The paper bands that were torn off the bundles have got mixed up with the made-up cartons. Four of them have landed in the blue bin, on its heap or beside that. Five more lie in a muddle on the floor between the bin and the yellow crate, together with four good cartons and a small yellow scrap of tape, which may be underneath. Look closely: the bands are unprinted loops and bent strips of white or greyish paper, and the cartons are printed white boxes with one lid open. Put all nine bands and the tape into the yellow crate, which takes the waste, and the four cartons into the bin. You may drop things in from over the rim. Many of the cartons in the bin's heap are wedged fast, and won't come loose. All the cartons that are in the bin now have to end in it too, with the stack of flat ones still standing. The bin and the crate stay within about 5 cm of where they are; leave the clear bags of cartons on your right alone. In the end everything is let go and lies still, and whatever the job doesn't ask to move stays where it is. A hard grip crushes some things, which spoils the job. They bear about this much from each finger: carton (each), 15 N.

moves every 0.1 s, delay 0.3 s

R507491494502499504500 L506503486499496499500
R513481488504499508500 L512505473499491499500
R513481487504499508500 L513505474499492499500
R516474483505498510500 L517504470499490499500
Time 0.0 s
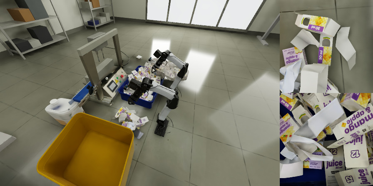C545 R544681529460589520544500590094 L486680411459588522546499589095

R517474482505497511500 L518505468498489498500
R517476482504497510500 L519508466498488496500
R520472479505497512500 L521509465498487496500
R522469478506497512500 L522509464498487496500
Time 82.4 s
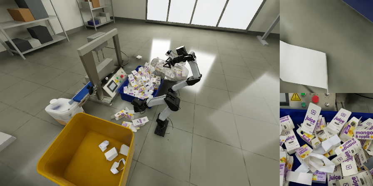C545 R567648507425553539541493591094 L495740431474584547595513528040

L498504498499497499500
L498504497498497499500
L498504498499497499500
L499504497498497499500
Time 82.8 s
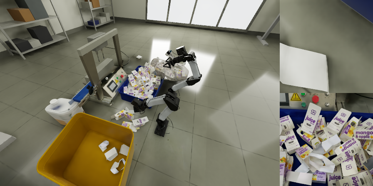C545 R567648507425553539541493591094 L494741432474584548595514528001

L500504497
L501504497
L501503497
L501503497
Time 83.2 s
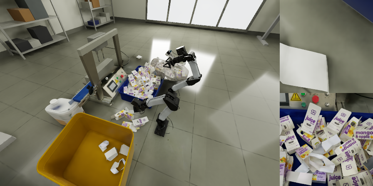C545 R567648507425553539541493591094 L494741432473584548594514530001

L502503497
L502503497
L502503498
L502502498
L502502498
L502502498
L503502499
L502502499
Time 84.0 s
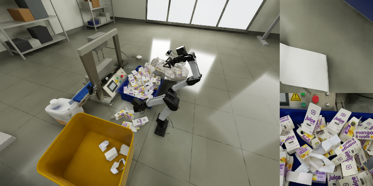C545 R567648507425553539541493591094 L494741432472584547594514530001

L502502499
L502501499
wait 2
L503485495500499499500
L505469492500498500500
L506449486501493500500
L503434484502490502500
L496424482505485505500
L495425480505481505500
L495433477506477503500
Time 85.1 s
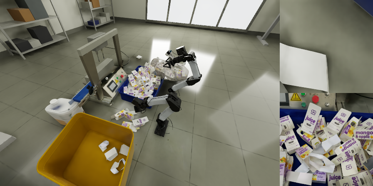C545 R567648507425553539541493591094 L497735428474587542593511534001

L495438477506476503500
L494440477507475504500
L493440478508475506500
L492438478508475507500
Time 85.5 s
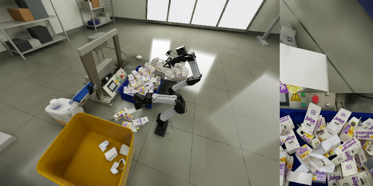C545 R567648507425553539541493591094 L495715420463586537584513553001

L491437478508475508500
L491436478509475509500
L491438477509475509500
L492440477509475509500
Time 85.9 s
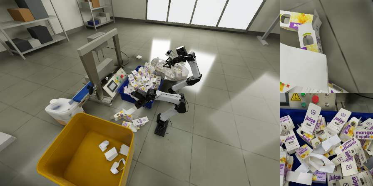C545 R567648507425553539541493591094 L493700412454584528566511574001

L492440477509475509500
L492439477509475510500
L492439477509475511500
L493440477510475512500
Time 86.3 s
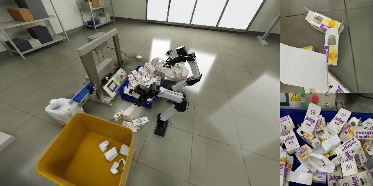C545 R567648507425553539541493591094 L491684404445581519544509590001

L493440476510475512500
L495455484507483510500
L497470492505491509500
L500484499503497507500
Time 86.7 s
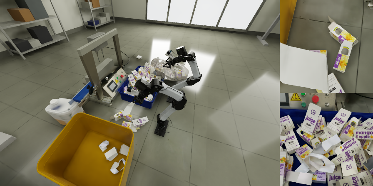C545 R567648507425553539541493591094 L489671398438578510521504598001

L499485500502499507500
L497483501501500509500
L496482501501501509500
L496482501501501509500
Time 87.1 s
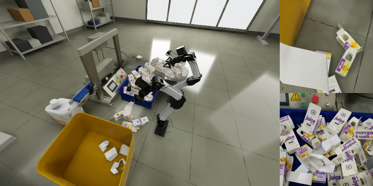C545 R567648507425553539541493591094 L488664394436577504506500600001

L496484501501501508500
L496487502501501507500
L496492502501501504500
L497497502
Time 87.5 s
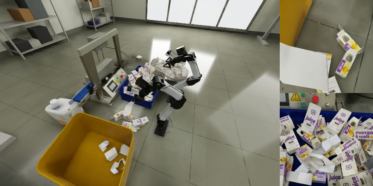C545 R567648507425553539541493591094 L489662393434575503505500600001

L498500502
L499502501
L499502501
L499502500
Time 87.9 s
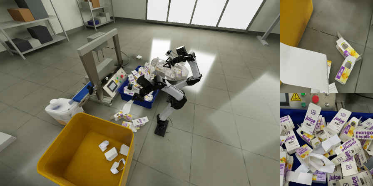C545 R567648507425553539541493591094 L488659393430571504505500600001

L500502500
hold
hold
hold
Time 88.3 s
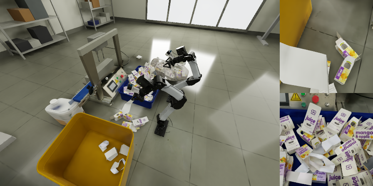C545 R567648507425553539541493591094 L487659394430572505505499600001

L495499496499498500500
L480494483499493501500
L459488463499486502500
L440486438499479503500
L429488416499475505500
L430495397498473505500
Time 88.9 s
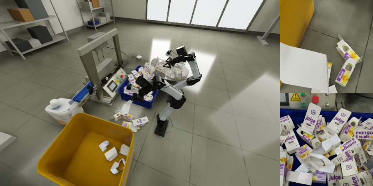C545 R567648507425553539541493591094 L485658391429571502501499600001

L441500386498473505500
L458499389497475507500
L474501404496480506500
L486503435497487504500
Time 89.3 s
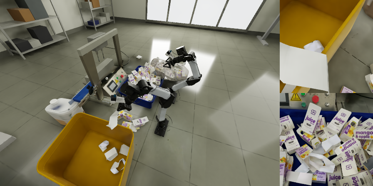C545 R567648507425553539541493591094 L461657362432570480471499596001

L492500468498494503500
L495497490498498502500
L496495498
L496496500
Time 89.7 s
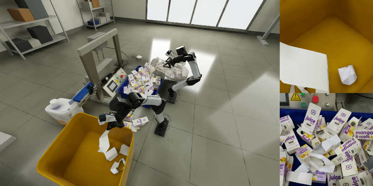C545 R567648507425553539541493591094 L452659332435567464450499587001

L496499500
L495503500
L496504499
L497503498
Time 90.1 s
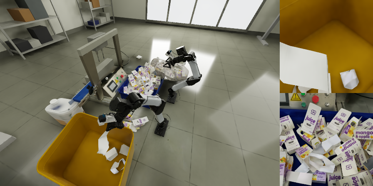C545 R567648507425553539541493591094 L452657330434565462450499586001

L498502499
L499502499
hold
hold
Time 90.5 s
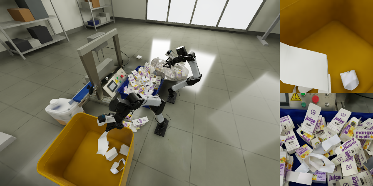C545 R567648507425553539541493591094 L452657330434565462450499586001

hold
L500501500500500500540
L500500500500500500540
L500501501500500500524
hold
